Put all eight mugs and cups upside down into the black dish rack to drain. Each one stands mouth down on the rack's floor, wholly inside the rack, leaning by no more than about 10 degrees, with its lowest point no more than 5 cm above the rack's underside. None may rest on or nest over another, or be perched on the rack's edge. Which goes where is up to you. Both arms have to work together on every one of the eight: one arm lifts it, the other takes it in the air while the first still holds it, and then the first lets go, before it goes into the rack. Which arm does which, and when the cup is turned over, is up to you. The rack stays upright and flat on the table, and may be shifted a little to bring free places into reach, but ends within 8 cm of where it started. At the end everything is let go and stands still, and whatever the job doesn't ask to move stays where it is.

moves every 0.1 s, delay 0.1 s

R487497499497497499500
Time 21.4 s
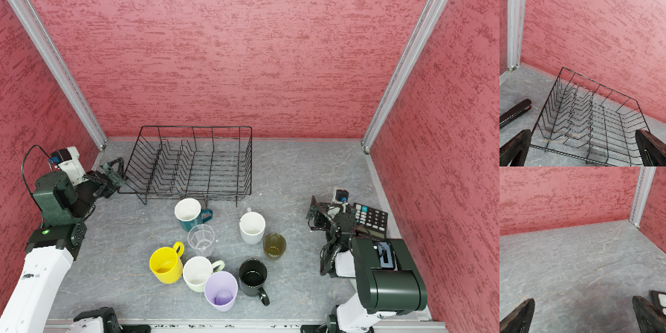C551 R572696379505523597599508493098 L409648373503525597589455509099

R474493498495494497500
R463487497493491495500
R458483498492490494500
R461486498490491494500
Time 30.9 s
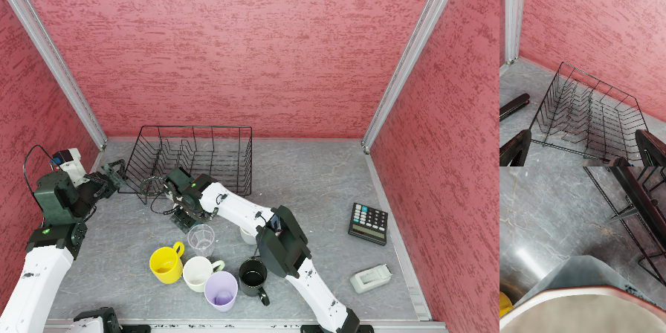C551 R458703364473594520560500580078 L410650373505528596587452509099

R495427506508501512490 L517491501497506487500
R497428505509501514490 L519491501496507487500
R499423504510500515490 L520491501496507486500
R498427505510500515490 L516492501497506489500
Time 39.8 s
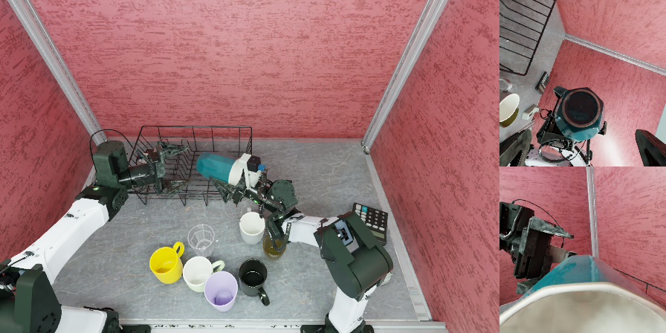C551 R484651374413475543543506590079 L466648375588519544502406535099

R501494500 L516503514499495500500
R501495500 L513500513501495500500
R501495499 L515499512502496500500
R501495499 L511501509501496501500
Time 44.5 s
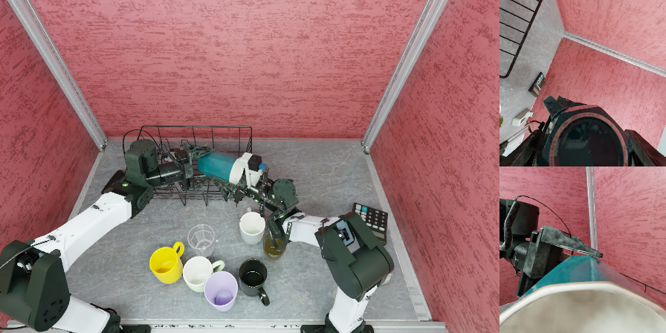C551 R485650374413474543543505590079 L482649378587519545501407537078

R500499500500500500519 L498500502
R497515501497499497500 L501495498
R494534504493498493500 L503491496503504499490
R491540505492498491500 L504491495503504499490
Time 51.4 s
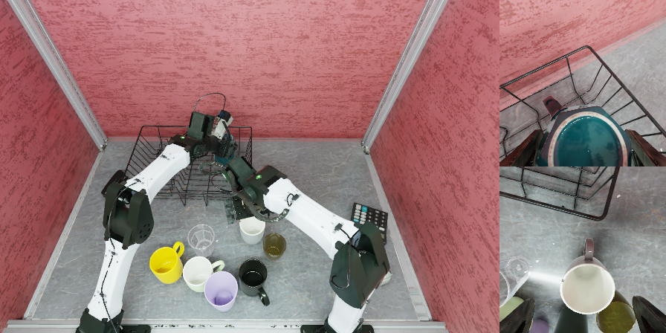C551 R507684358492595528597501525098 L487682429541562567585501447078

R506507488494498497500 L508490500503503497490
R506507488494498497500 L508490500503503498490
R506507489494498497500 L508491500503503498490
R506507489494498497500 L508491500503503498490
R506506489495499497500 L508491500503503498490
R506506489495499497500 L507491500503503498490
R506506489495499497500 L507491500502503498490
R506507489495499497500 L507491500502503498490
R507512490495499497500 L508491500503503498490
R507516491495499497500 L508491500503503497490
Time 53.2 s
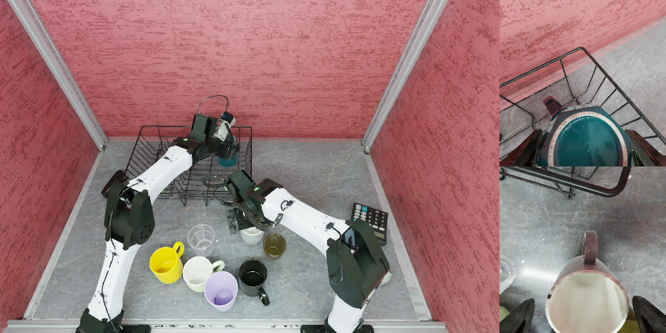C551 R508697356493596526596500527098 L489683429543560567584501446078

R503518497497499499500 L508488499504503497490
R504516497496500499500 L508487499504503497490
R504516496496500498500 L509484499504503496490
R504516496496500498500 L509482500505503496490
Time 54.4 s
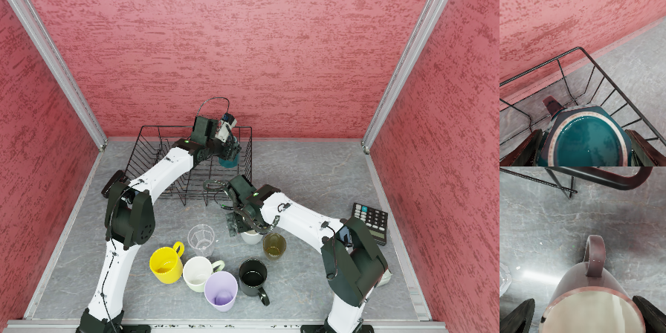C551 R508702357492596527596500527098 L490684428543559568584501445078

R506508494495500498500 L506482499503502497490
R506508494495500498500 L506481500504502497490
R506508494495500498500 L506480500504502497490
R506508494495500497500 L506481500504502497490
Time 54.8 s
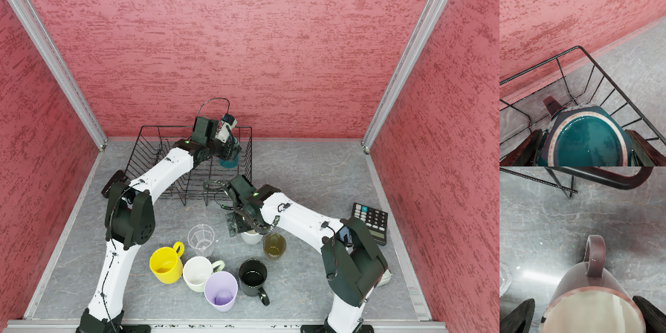C551 R507702357492596527596501527098 L490685428543560568584501445078

R506508493496499497500 L506481500504502497490
R505506494497499498500 L506481500504502497490
R505503495497499498500 L506481500504502497490
R504502495 L506480500504502497490
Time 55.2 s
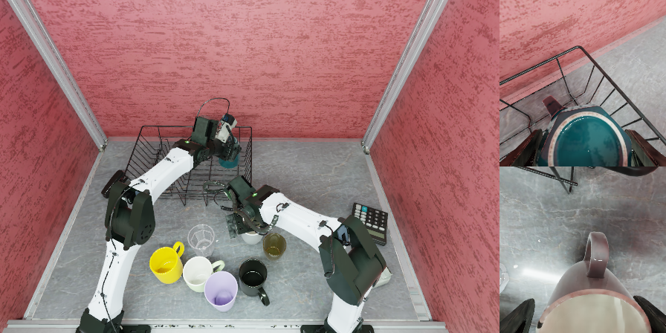C551 R508703356493597525596500527098 L490685428543560568584501445078

R504502496 L506481500504502497490
R504502496 L505481500503502497490
R504502496 L505482500503502497490
R504502496 L504482500503502497490
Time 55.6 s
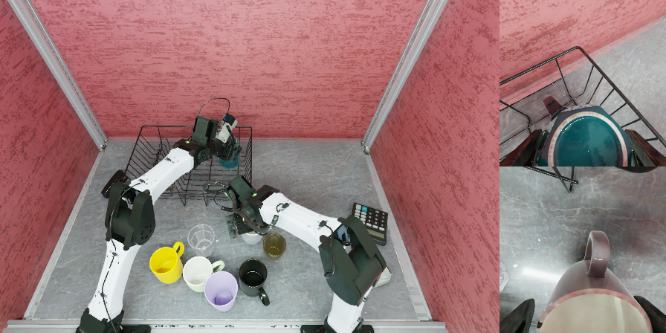C551 R508703356493597525596500528098 L491685428543559568584501445078

R504502496 L504482500503502497490
R503501497 L504482500503502497490
R503501498 L504482500503502497490
R502501499 L504482500503502497490
L504482500503502497490
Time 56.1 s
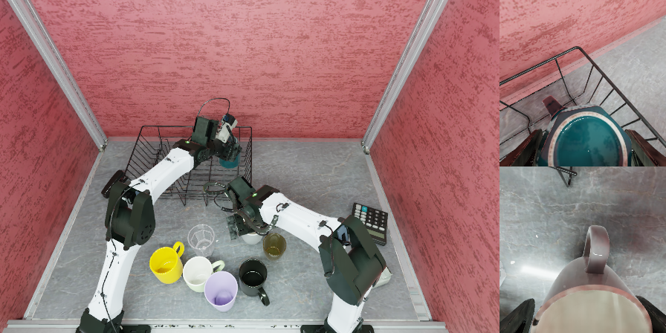C551 R508704355494597523596500528098 L491685428544559568583501445078

L503483501503501497490
L502484501503501498490
L501487501503500498490
L501487500
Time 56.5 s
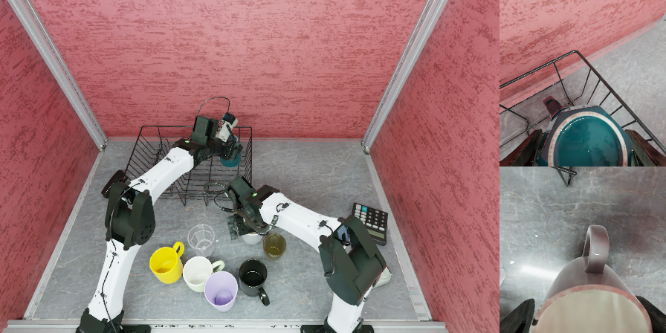C551 R508704355494597523596500528098 L492683428545558568583501444078

L501488500
L501489500
L500490499
L500495499
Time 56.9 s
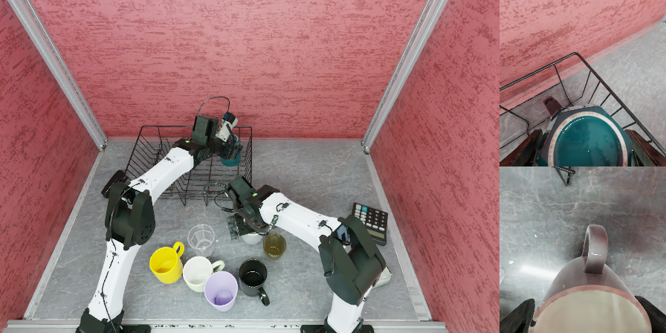C551 R509704355494597523596499528098 L492683429546558568583501444078

L501501499
L500510499
L500518497
L500517497
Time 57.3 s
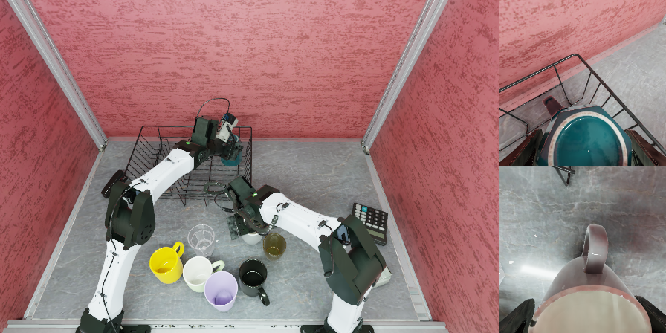C551 R509704355494597523596499528098 L492685429546556569583501444078

L500513498
L501507499
L501507499
L500509498
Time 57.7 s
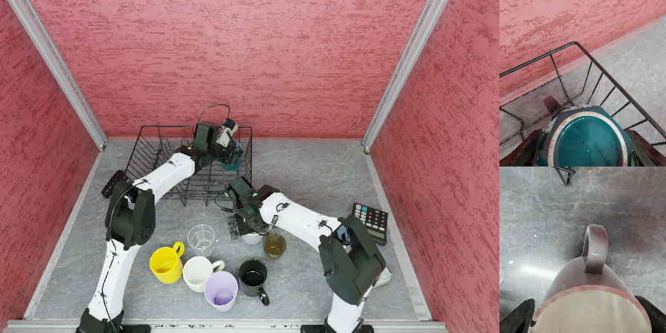C551 R509704355494597523596499528098 L492690429546556569583501444078

L501508498
L500509498
L500510498
L500512498
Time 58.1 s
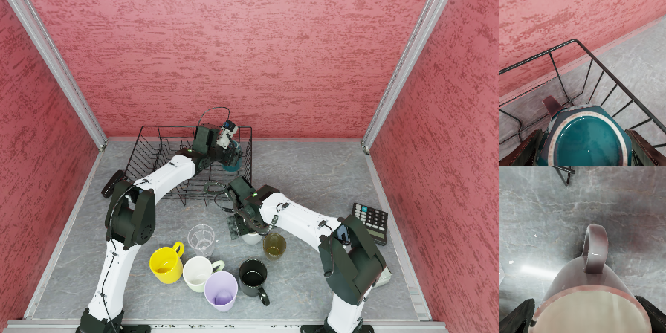C551 R509704355494597523596499528098 L492691429546555569583501444078

L500510497
L500508498
L500508497
L500509497
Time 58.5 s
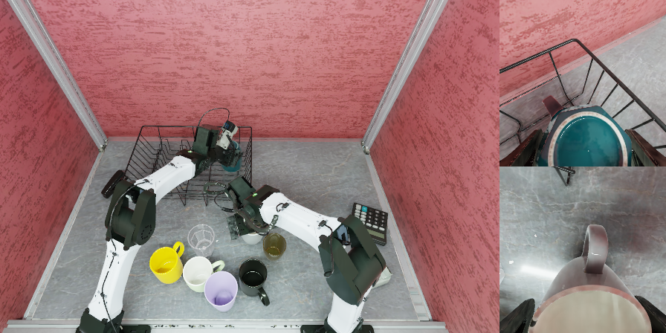C551 R509704355494597523596499528098 L492692429546555570583501444078

L500509497
L500510497
L500510497
L500510497
L500510496
L499510497
L499509497
L500506498
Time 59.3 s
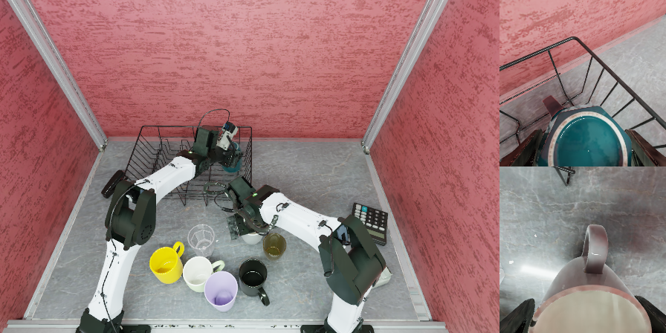C551 R509704355494597523596499528098 L492692429546555570583501444078

L500506498
L499506498
L499506498
L499506498
L500506498
L500506498
L500505498
L500504498
L499505498
L499504498
L500503499
hold
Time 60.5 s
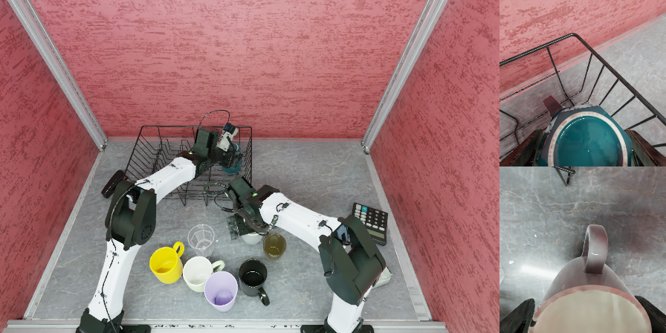C551 R509704355494597523596499528098 L492693428546555569583501444078

L500502499
R500499500501500500460 L500502499499500500517
R500499500500500500460 L500502499499500500517
R500499500500500501460 L500502499499500500515
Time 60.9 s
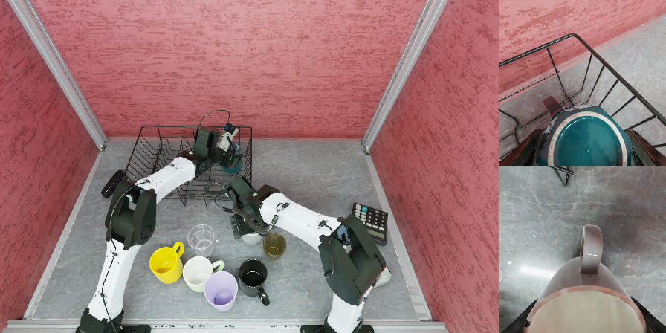C551 R509704355494597523596499528079 L492693429547554570583501444085

R499499499500500501460 L498508496496500502500
R499499499500500501460 L497512494494500503500
R499500499500500501460 L497512494494500503500
R499488499 L497501494494500503500
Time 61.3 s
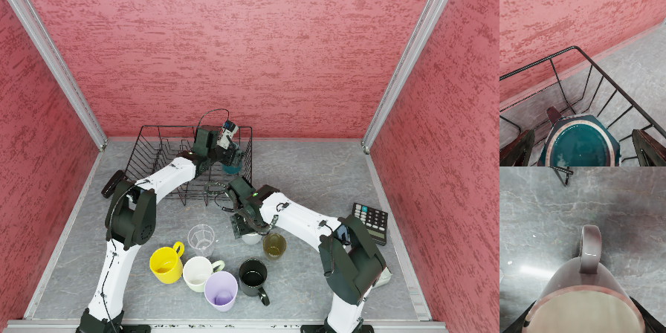C551 R509704355494597523596499528079 L493691430547551572583502444093

R499477499 L497490494494500503500
R499457500501500503490 L497473493493500501500
R497440503503501506490 L496462492491500499500
R497426504506502511490 L491462486486500494500
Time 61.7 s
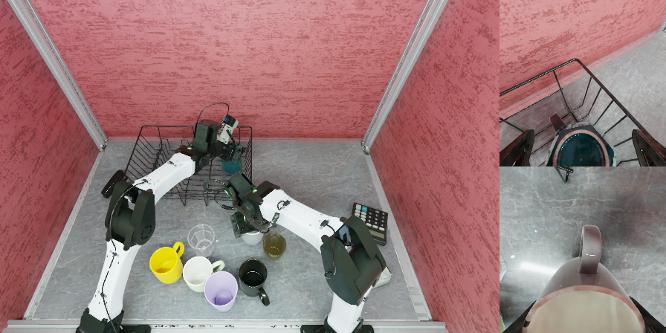C551 R509699354495598520596499528079 L494683431548550572583501444093

R499419502508503516490 L486466481482500490500
R503422502509504520490 L477483471477502487500
R505427504511505524490 L468494469475502484500
R506441510512506526490 L462503466473503483500
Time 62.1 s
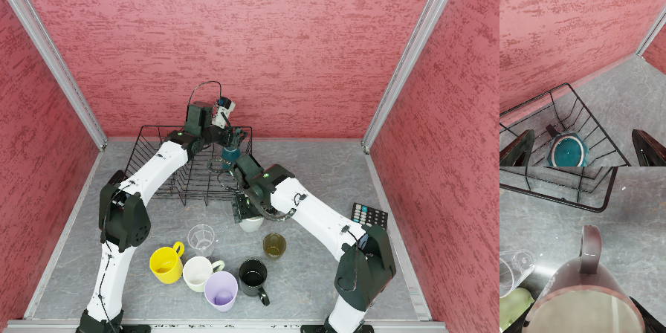C551 R509681356484596525596510525079 L493664427557546568580486442093

R505452514513506527490 L462507464473504482500
R499465513512504522490 L476513472478504487500
R497469516513503523490 L480511471479505486500
R496466520515504526490 L479508470479505484500
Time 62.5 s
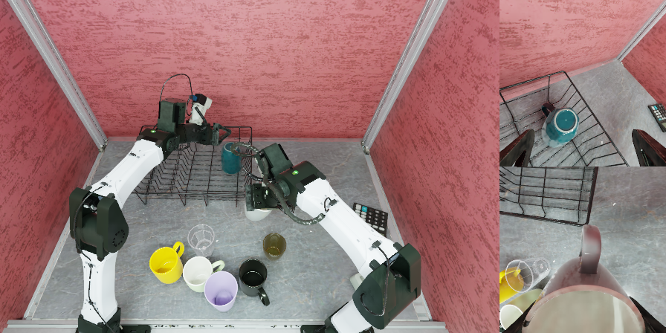C551 R515673359470590532595525518079 L482658419567544560575463444093

R494466518515503524490 L483511473481504487500
R496459521517504526490 L476503474482503485505
R495454525520504528490 L474497473482504483505
R493458520518502524490 L480503476484504487500
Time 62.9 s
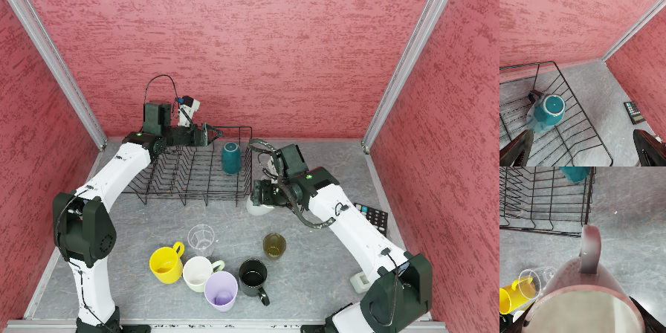C551 R517672363459583537591539513079 L477655412575540552565446448096

R494455522519503526490 L477500475483504485500
R495451524521503528490 L476499472482505483500
R494453520520502524490 L481506476483504487500
R491449520521502526490 L480504475482503485500
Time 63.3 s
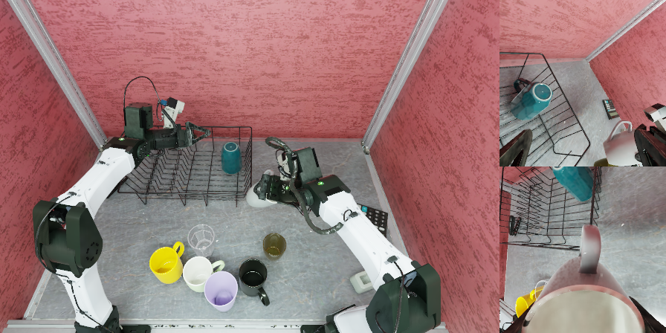C551 R519671367448573545584554509079 L470650405583532547554431452097

R486445520523502528490 L483503473480503483500
R475443517524501532490 L486509467476501481500
R467440515524500534490 L488510468475499480500
R458434514526499536490 L494513468475497480500
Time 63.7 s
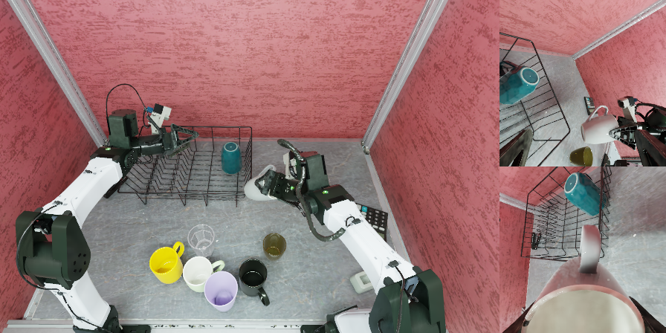C551 R518670371440559553573568507079 L465647396588523542541417462097

R465435510524498529490 L497512480480497486500
R461432507525497530490 L498513482480496486500
R461433507525498530490 L499514483480495486500
R460438506524498531490 L499520479477495486500
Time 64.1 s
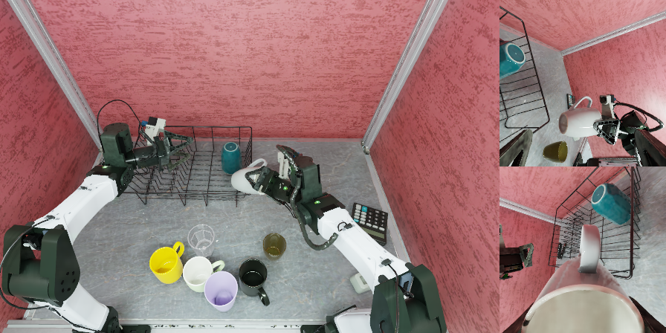C551 R508665374430540559557581513079 L464648388589515542527407476097

R465443506522499528490 L499518484479494488500
R473447506521500526490 L500515487481494489500
R480447505521502524490 L500517488482494490500
R483448503520502522490 L500518490482494491500
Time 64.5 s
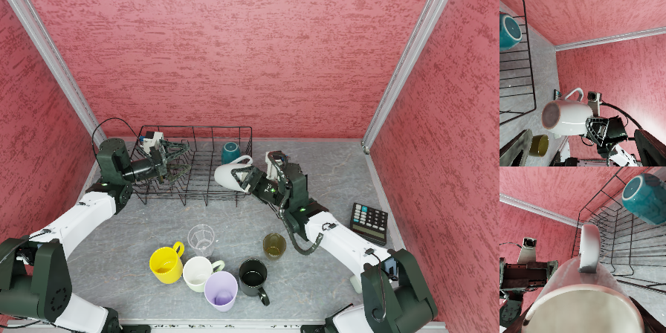C551 R498663375423524560542589519079 L464649381590509543515402490097

R486449501519501520490 L499519493484494493500
R491450500518501517490 L498518498486495495500
R495454499517501515490 L498519499487496496500
R496459498516501514490 L498520500487496497500
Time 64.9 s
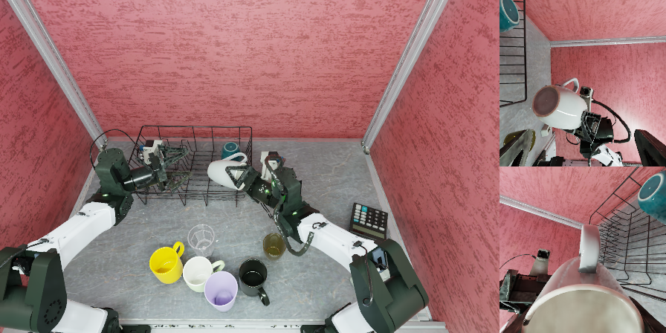C551 R493661377422514561534592522079 L465649377589506545507400498097

R495464497516501513490 L498522498487496497500
R494468496515500513490 L499522497486495497500
R495466496515500512490 L499522498487496498500
R497461496515500512490 L498521501489496499500
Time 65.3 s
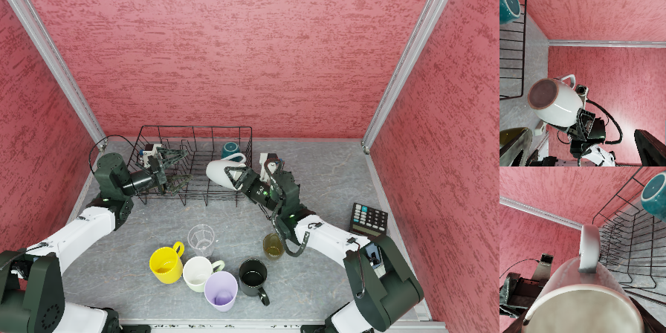C551 R492663377422511562531592523079 L465649375589504546503400503097

R499457496515501511490 L497521504490497500500
R499456495515500511490 L497522505491497501500
R499458495514500510490 L498522505491497501500
R499459495514500510490 L498523505491497501500
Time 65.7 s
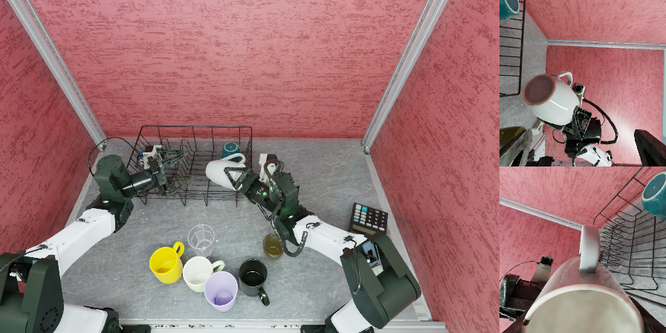C551 R492663377422509562530592524079 L465649374589503546501400504097

R499459494514500510490 L498523505491497501500
R499459495514500510490 L498524504491497502500
R499460495514500509490 L498524504490497502500
R499461494513500509490 L498524504490497502500
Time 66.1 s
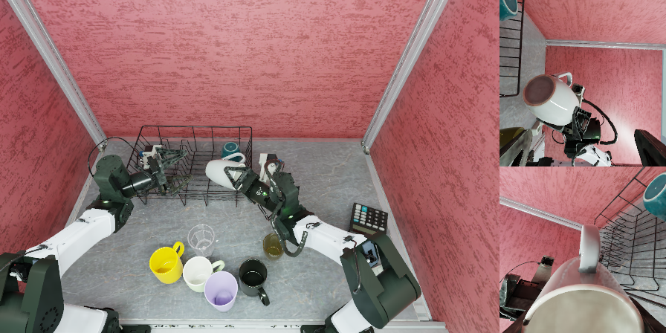C551 R492663377422508562529592524079 L465648375589502546501400503097

R499461494513500509490 L498524504490497502500
R499461494513500509490 L498524504490498502500
R499461495513500509490 L498525504490498502500
R499461495513500509490 L498525504490498502500
R500462495513500509490 L498525504490498502500
R500463495513500509490 L498525504490498502500
R500463495513500509490 L498525504490498502500
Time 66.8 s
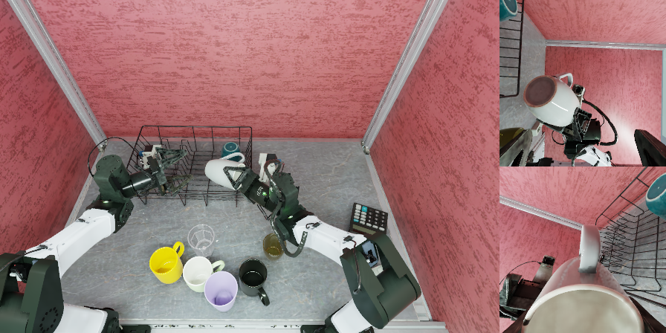C551 R491662377422507562529592525079 L465648375588502547501400503097

R500464495512500508490 L498524504491498502500
R501465496512500508490 L498520504492498502500
R501465496512500508490 L499514504495498501500
R501465496512500508490 L499511504496499501500
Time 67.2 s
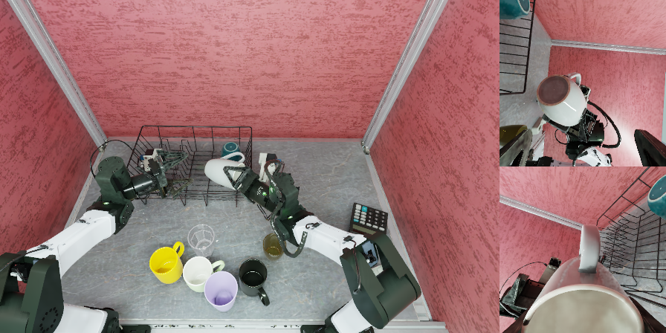C551 R491662377422507562528592526079 L465652375588505547502400508097

R501465496512500508490 L499510504497499501500
R501465496512500508490 L499509503497499501500
R501465496512500508490 L500509503497499501500
R501467496511500507490 L500509503
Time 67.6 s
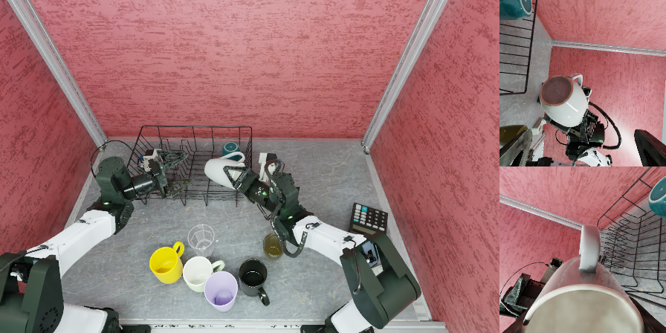C551 R491661377422505562528592526079 L465652375588506548502400509097

R501470496510500507490 L500509503
R501474496508500505490 L500509503
R501477496507501505490 L500508503
R501478496507501504490 L500508503
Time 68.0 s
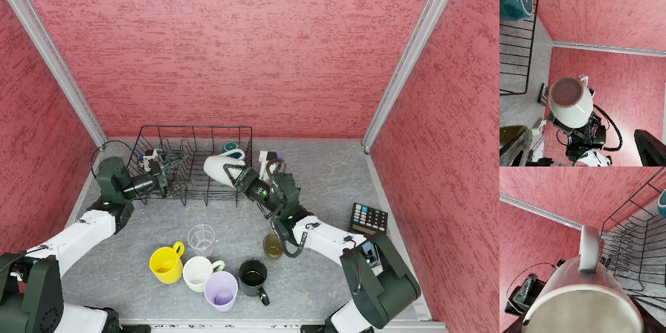C551 R491659377422502562525592529079 L465652375587506548502400509097

R501478496507500504490 L500508503
R502478497507500504490 L500508503
R503478497507500504490 L500508503
R502478497507500504490 L500508503
